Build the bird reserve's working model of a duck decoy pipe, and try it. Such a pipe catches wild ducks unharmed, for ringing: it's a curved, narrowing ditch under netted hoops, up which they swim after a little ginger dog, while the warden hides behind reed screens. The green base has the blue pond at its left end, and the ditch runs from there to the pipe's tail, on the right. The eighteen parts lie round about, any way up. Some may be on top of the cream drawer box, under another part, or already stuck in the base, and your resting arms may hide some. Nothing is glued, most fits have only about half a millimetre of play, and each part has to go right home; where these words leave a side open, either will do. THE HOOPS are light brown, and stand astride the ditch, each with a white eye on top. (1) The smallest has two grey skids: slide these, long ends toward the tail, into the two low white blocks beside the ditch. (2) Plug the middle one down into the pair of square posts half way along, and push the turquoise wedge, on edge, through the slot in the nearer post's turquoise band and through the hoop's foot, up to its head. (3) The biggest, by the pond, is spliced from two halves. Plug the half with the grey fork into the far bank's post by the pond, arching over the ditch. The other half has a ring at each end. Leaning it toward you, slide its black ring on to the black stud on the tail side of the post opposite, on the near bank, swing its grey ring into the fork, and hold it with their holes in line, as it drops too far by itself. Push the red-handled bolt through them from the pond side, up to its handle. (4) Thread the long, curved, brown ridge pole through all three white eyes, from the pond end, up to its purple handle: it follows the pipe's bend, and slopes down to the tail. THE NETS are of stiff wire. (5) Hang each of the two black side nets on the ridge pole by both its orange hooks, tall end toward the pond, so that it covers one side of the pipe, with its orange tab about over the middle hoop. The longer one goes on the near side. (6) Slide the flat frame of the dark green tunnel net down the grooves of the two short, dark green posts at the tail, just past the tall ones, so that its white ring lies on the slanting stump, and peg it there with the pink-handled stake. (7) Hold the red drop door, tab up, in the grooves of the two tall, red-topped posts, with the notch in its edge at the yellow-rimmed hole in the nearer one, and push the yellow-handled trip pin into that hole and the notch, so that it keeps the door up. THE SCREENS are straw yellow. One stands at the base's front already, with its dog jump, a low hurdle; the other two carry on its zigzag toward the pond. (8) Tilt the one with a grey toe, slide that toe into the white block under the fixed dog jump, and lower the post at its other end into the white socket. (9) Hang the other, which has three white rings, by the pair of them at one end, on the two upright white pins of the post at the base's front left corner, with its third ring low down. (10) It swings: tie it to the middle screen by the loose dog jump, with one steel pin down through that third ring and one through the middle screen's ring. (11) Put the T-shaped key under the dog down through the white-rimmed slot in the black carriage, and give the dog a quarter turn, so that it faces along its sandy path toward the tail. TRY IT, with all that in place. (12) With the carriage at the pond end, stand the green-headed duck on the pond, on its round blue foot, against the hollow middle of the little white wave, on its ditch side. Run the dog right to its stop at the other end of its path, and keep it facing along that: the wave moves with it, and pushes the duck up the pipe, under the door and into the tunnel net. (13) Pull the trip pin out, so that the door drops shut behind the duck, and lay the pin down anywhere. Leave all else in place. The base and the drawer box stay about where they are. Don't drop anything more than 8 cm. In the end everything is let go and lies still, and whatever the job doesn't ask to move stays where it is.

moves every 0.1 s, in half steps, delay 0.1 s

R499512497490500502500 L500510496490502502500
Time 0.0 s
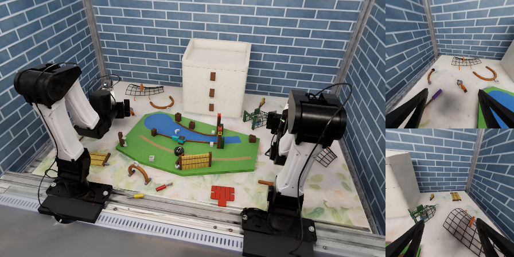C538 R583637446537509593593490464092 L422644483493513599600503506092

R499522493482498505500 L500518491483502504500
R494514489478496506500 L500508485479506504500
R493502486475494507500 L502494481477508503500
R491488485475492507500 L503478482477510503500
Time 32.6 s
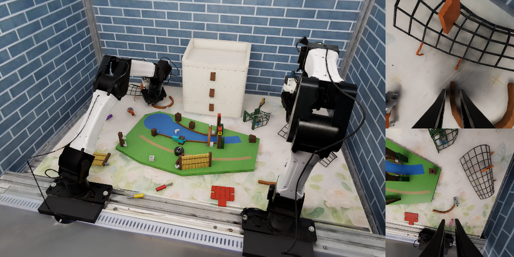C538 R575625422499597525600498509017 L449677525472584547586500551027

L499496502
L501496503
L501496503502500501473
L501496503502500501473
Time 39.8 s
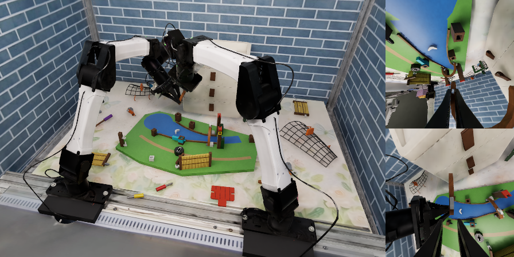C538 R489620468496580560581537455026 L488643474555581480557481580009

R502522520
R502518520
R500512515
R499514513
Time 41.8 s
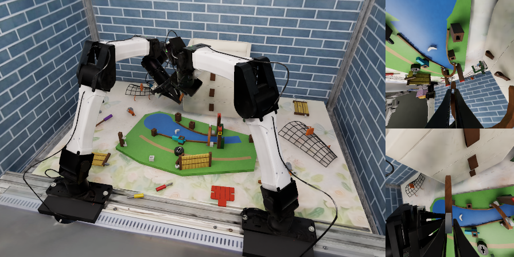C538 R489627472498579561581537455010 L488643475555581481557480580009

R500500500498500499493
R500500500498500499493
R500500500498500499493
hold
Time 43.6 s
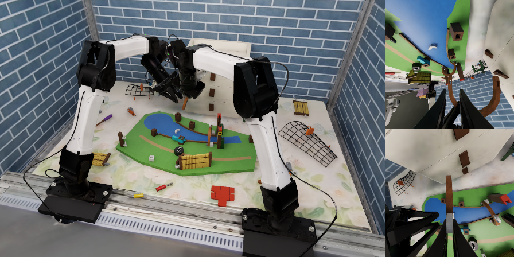C538 R494631468503585552584526453009 L487640475555581480558480579024

R582460396477482488493 L464484502538550503500
R591454385475480487493 L478508486546566505500
R593464375473480486493 L491528470549578508500
R592476368469480486493 L498534464551586507500
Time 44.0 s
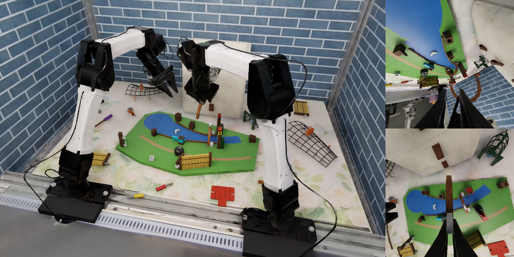C538 R509628452508592539589511456009 L483637476550585485575465556024

R583486375470482489493 L502536460551590507500
R575488382472484490493 L501530463552592505500
R555490408481488494493 L498520469555592504500
R539490430487490499493 L496514474556594502500
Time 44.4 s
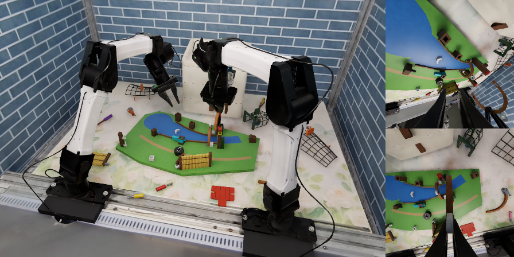C538 R521626435512596525592498461009 L485645469539590482592462511024

R520492459495492502493 L496508474555596500500
R510492476498494504493 L497504477553598499500
R504492486 L495506476550598500500
R500492489 L494506478548598501500
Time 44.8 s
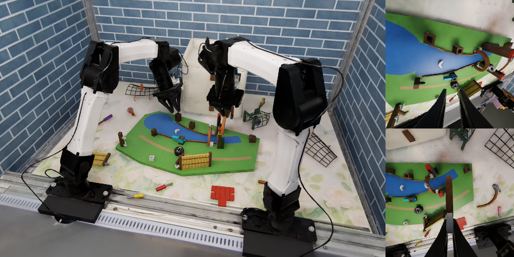C538 R524626432513597521593496463009 L485649463531594485586465462024

R500492489 L494506478546600500500
R500492489 L494504480545600502500
R499492493 L494504480543600501500
R499492497 L493504482540600502500
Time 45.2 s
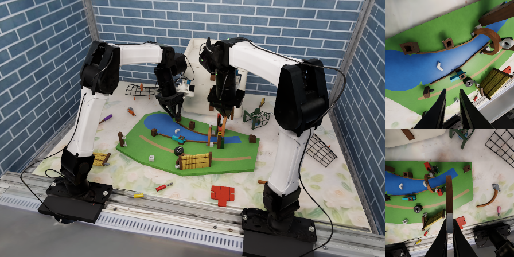C538 R524625430512597522593497464009 L484653457522597487558476422024

R497496501 L493502482538602503500
R497502503 L492502483537602505500
R497502503 L492504483534602506500
L493504486534602506500
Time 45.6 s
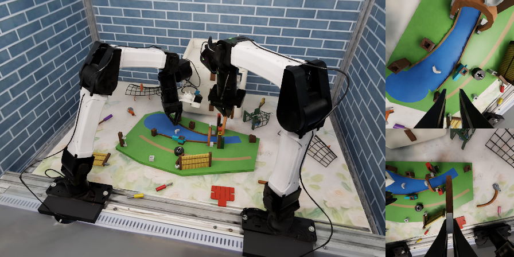C538 R524625430511597523593498464009 L483657452514599491514489402024

L497506488531594505500
L498510490528586506500
L496516489520562504500
L492522488512542503500
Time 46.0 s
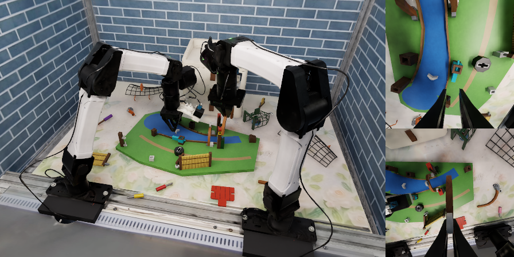C538 R524625430510597523593498464009 L482661449508600496477497403024

L494510493509524500500
L496498498508514497500
L501488503508508497500
L500486500506506496500
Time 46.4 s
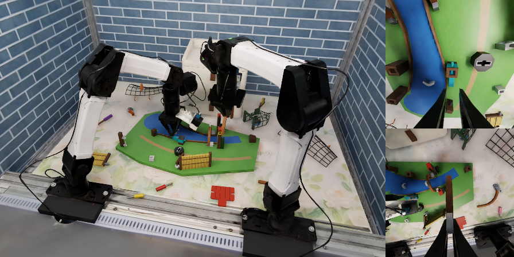C538 R524625430510597523593498464009 L481665449506600497464499407024

L499484497506504496500
L499484497503504497500
L499486497
L501490498
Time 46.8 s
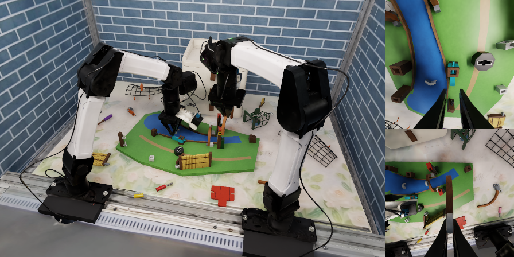C538 R524625430510597523593498464009 L481663449507600499463501407024

L499496497
hold
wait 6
L501514503501500498500
L505524509
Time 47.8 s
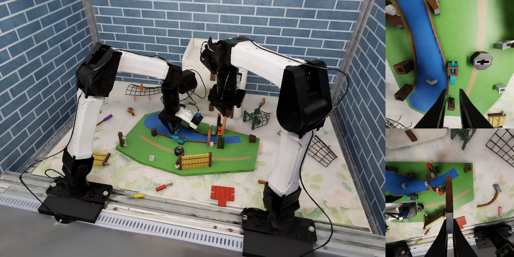C538 R524625430510597523593498464009 L481663449507600499462502407024

L507522509
L508526512
L508532512
L505536509
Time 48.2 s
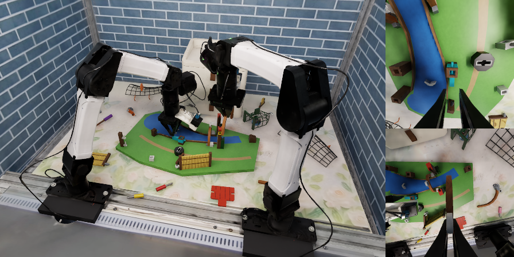C538 R524625430511597523593498464009 L481665448508600499462502407024

L505530509
L506530507
L502534505
L499538502497500501500
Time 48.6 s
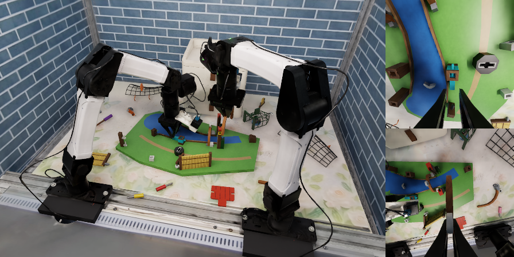C538 R524625430511597523593498464009 L481667448508600500462503408024

L497538503
L500534504497500503500
L502528505
L504526506
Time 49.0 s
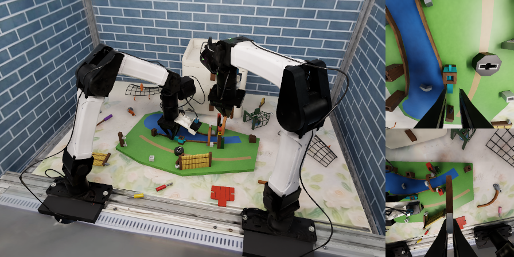C538 R524625430511597523593498464009 L480669448508600499462502408024

L504526506
L504526506
L504524506
L504520506
L505508504
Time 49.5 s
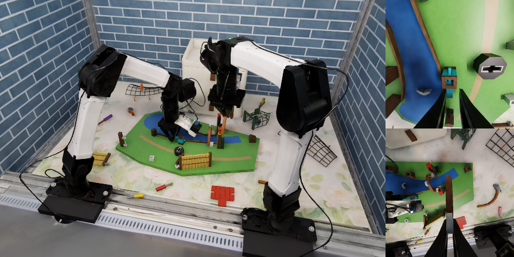C538 R524625430510597523593498464009 L480672448506600498461500408024

L507498505
L505496504
L505496504
L504496502
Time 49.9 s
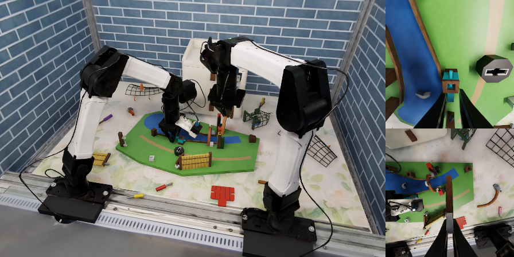C538 R524625430510597523593498464009 L480672448507600498461501408024

hold
hold
hold
hold
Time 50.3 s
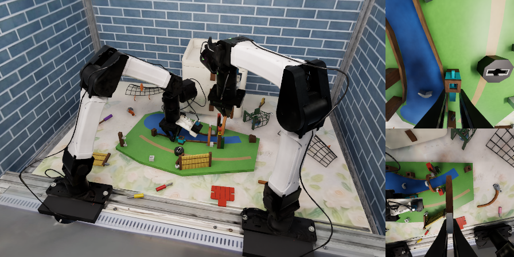C538 R524625430510597523593498464009 L481672449507600499461501408024

L499500497498500499475
L499500497498500499475
L499500497498500499491
L499502497498500499492
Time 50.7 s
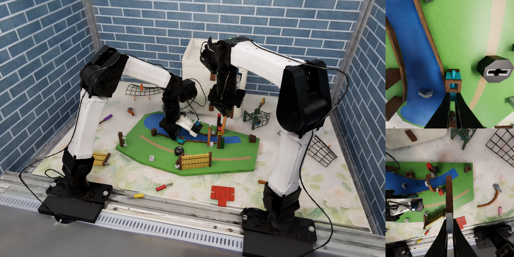C538 R524625430510597523593498464009 L481672449508600499461502408009

L499500497498500499492
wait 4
L494502499499500502492
L488502502
L481502503
L478502506
L476502505
L471502507
L466504509502498505492
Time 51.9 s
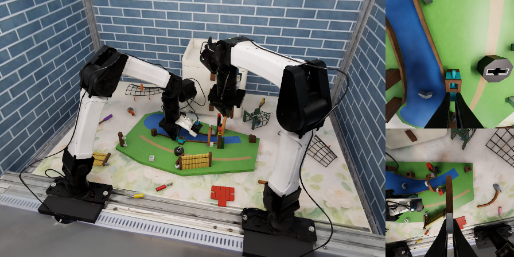C538 R524625430510597523593498464009 L481672449509600497461501408009

L466502509501498507492
L460502511503498508492
L455502513503498508492
L452502514503498508492
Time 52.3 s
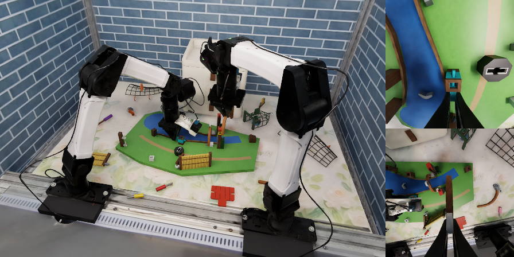C538 R524625430510597523593498464009 L481672449511599496460501408009

L450502515502498510492
L445502517504498511492
L442502518505498513492
L500500500500500500492
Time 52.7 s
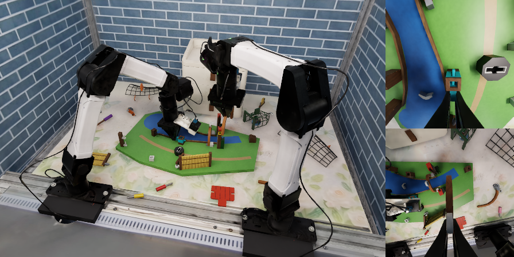C538 R524625430510597523593498464009 L481672449516599494460501409009

L500500500500500500492
L497500503
L494500504
L489502506502498505492
L484502506503498508492
L479502508503498508492
L474504510503498508492
L468504512503498508492
L463504515502498510492
L461504514502498510492
L458504517503498508492
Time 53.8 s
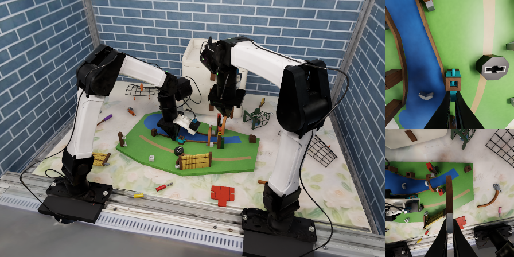C538 R524625430510597523593498464009 L481672449516598494459501409009

L453502519503498508492
L453502519503498508492
L448502519505498509492
L442502523505498509492
